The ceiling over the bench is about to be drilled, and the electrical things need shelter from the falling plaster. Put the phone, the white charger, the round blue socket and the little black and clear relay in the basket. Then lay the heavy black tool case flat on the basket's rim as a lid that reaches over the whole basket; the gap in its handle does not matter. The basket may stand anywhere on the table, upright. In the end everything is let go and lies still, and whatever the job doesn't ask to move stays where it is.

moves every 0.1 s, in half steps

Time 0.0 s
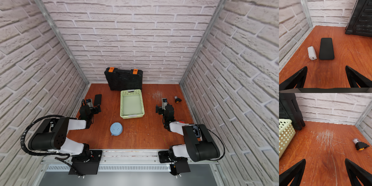C552 R553678361499540592600493505092 L395685361480544587598503521092

L493496505493498496462
L488492508485494489462
L480482517477492484480
L469470523473488479500
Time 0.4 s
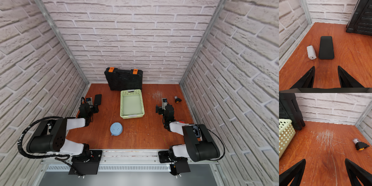C552 R553678361499540592600493505092 L395685362481551584598502521055

L464476519465484474500
L466492507456484471500
L472506499450484469500
L473514494449484467500
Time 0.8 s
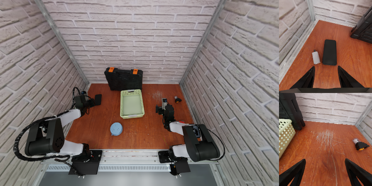C552 R553678361499540592600493505092 L388677369481563576596495529055

L473526492446484467500
L473530489444484466500
L474526490446484467500
L477522490450484469500
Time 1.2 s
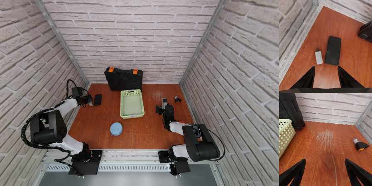C552 R553678361499540592600493505092 L382678372486582556591488539055

L486520482460488475500
L490520478463490478500
L492518479468490482500
L487512491471490482500
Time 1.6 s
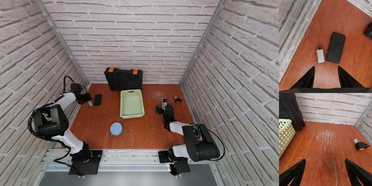C552 R553678361499540592600493505092 L381679372492589544589487544055

L487508491477490484500
L485508489477490484500
L487508488475490486500
L488508492479492487500
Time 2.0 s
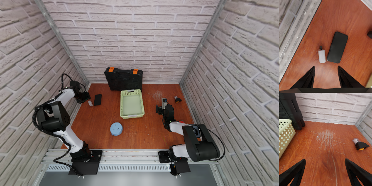C552 R553678361499540592600493505092 L379679373496593536586485548055

L494508489484494491500
L496508483487494494500
L498504487491496495500
L495502493493496496500
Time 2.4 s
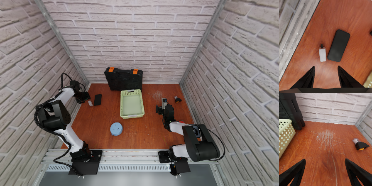C552 R553678361499540592600493505092 L379680372498595530585486550055

L493502496496496496500
L493504496
L497504494
hold
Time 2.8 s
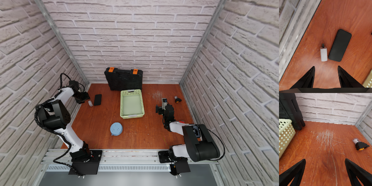C552 R553678361499540592600493505092 L378680372499596529584485552055

hold
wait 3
L499518507501498501500
L496536510501496501500
L494554516501494501500
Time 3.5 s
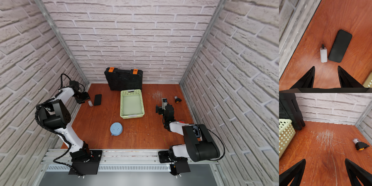C552 R553678361499540592600493505092 L377682372499596529584485553055

L494564513
L496560510499496501500
L498550509
L499538510
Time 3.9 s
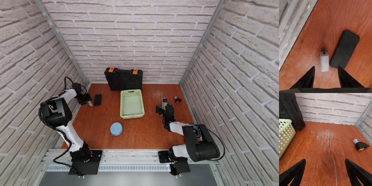C552 R553678361499540592600493505092 L377690374500596528582485555055

L500534506
L502532504
L501528501
L503528500
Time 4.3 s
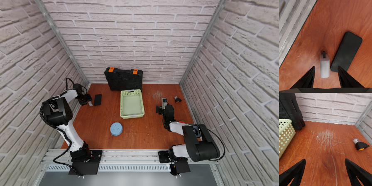C552 R553678361499540592600493505092 L376693376499596529582484555055

L503528500
L504530498
L503528497
L503524494
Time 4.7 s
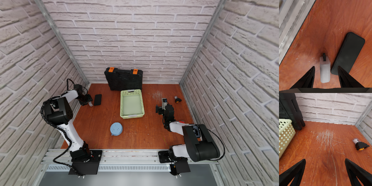C552 R553678361499540592600493505092 L376695376499596529582484555055

L503518494
L504514496
L505514494
L505514494
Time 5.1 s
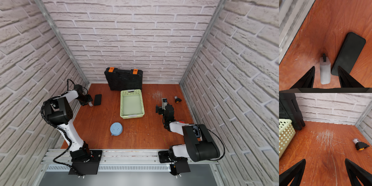C552 R553678361499540592600493505092 L376696376499596529582484555055

L501512493
L498508496
hold
hold
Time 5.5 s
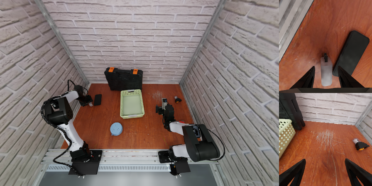C552 R553678361499540592600493505092 L376697375498596529582485555055

hold
hold
hold
hold
L503500500500498500460
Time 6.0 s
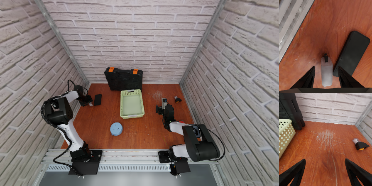C552 R553678361499540592600493505092 L376697375498596529582485555055

L503500500500498500460
L503500500500498500464
L501500499500500500475
L500500500500500500475
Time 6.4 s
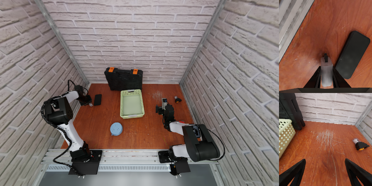C552 R553678361499540592600493505092 L376697375498596529582485556025

L501500499500500500475
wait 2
L501476499
L501454499
L501416499
L501376499
L507350474
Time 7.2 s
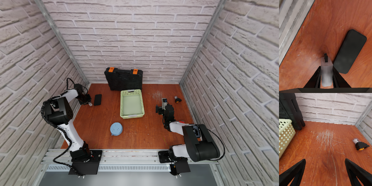C552 R553678361499540592600493505092 L376692375499597526582486556025

L515340444507500501490
L525366412
L528406404
L530444401
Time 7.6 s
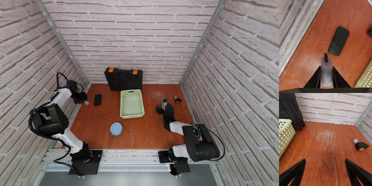C552 R553678361499540592600493505092 L380674364498596529582485555025

L522468428
L532464440501504499490
L546456449504506501490
L559452440506508500490
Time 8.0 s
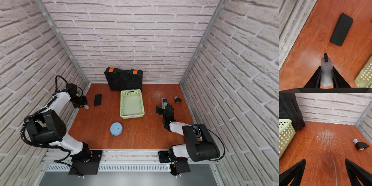C552 R553678361499540592600493505092 L386672353499597526583486554025

L546454458507506501490
L552462475506506500490
L562472488504508501490
L580478489503510500490
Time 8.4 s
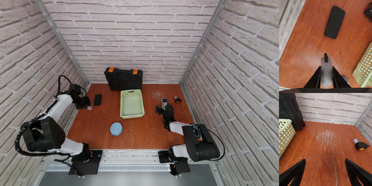C552 R553678361499540592600493505092 L396670350501596527586486549025

L563476490503508500490
L558472496504506501490
L560474503504506501490
L572474503504508501490
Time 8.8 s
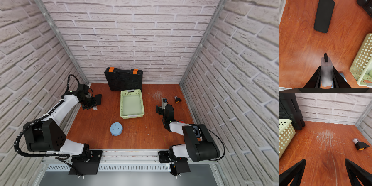C552 R553678361499540592600493505092 L408670350502596526589486543025

L558474504506506500490
L556474507506506500490
L560474511507506501490
L573474515507508501490
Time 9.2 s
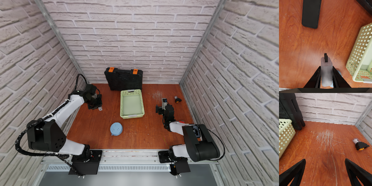C552 R553678361499540592600493505092 L417670349504597526591486538025

L560474517506506500490
L556474521506506500490
L561476522506506500490
L575476522506508500490
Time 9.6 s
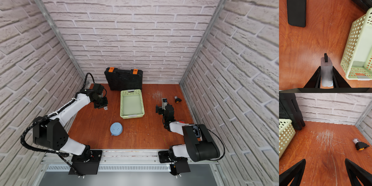C552 R553678361499540592600493505092 L431669351506596526594486530025

L562476515506508500490
L559476515506506500490
L560476517506506500490
L575474522506508500490
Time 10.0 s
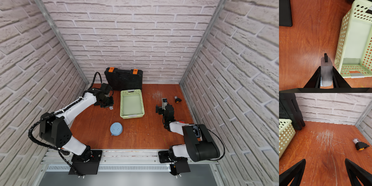C552 R553678361499540592600493505092 L443669352508596526596486524025

L560476517504508501490
L559478515503508500490
L560478517503506500490
L575478519504508501490
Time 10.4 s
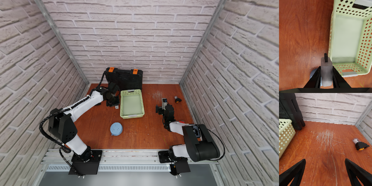C552 R553678361499540592600493505092 L454669354510596526597486518025

L560478514504508501490
L561480510503508500490
L559480513503508500490
L573478517503510500490
